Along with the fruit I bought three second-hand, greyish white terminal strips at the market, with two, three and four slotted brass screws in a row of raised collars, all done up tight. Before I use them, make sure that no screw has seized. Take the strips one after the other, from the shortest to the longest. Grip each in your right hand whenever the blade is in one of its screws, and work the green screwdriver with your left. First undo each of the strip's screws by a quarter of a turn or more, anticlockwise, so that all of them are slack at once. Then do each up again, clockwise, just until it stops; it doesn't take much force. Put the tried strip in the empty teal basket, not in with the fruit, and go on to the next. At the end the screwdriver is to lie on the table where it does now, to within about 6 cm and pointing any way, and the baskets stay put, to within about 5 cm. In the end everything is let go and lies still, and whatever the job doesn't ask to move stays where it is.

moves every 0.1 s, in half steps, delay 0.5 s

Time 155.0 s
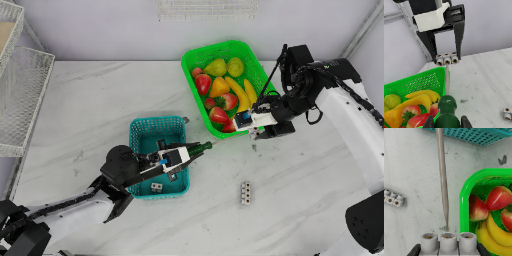C561 R538649327458591504472483594047 L503645313594502535531539413022

R504484488
R503494497
R499500503
R498506507
R497510510
R497508510
R497508510
R498508507
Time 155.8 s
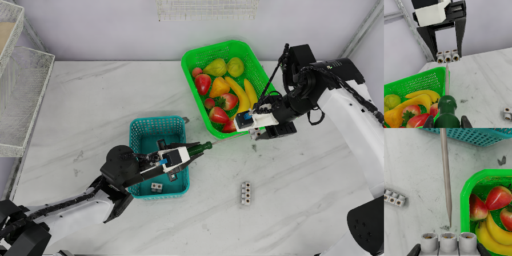C561 R538647326458591505472482594047 L503645313594502535531539413022

R498508507
R498508507
R498508507
R498508507
R498506507
R498502507
R500496504
R499494503
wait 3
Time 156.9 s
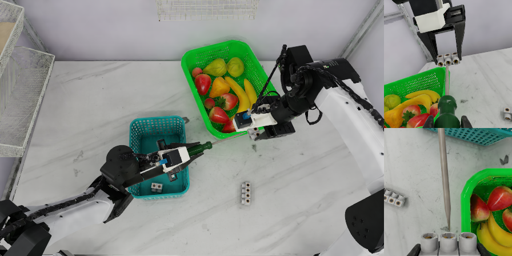C561 R538649327458591503472484595047 L503645313594502535531539413022

hold
R494498496
R489500493500496500490
R485500493
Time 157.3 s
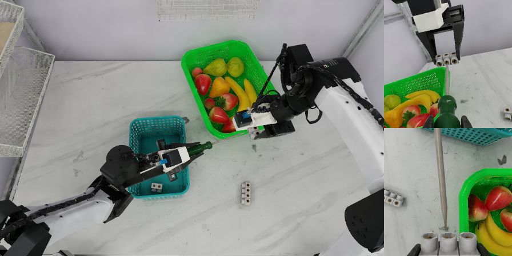C561 R538649327458591504472483594047 L503645313594502535531539413022

R484500491500496500490
R489500493
R494500496
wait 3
R500500496 L500500500454500481490
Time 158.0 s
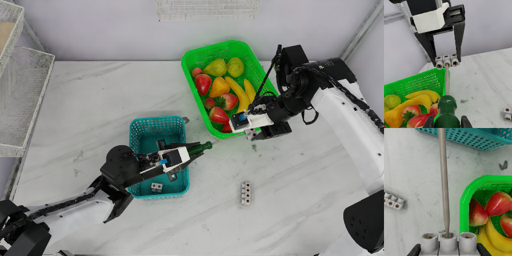C561 R535649326458591503469483593047 L503645313594502535531539413022

R502500493 L500500500409500464490
R503500490 L500500500372500450490
R504498488 L502500499355500444490
R503496486 L502500499344500439490
R503494486 L501500497341502436490
R504492488 L501500497339502435490
